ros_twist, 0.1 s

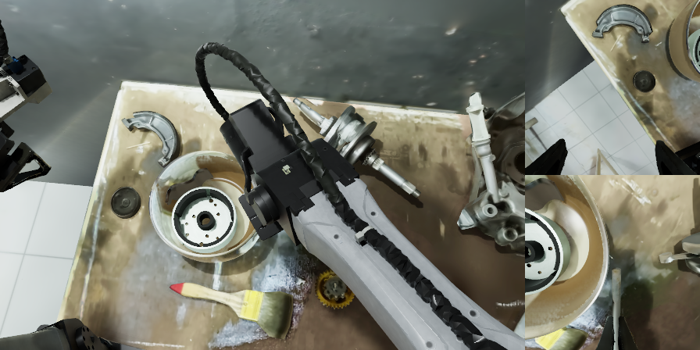R 277 9 113, 24 6 -97, 66 -74 12, 6. L 248 362 189, 27 -15 -95, -48 -88 0, 79. Camera 93 -5 700, 35 8 -93, 22 -97 0

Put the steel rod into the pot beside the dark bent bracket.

right_twist: {linear: {x: 0.036, y: 0.121, z: 0.010}, angular: {x: -0.04, y: -0.05, z: 0.23}}
right_gripper: {position: 0.000}
left_twist: {linear: {x: -0.001, y: -0.008, z: 0.001}, angular: {x: 0.00, y: -0.06, z: -0.02}}
left_gripper: {position: 0.080}
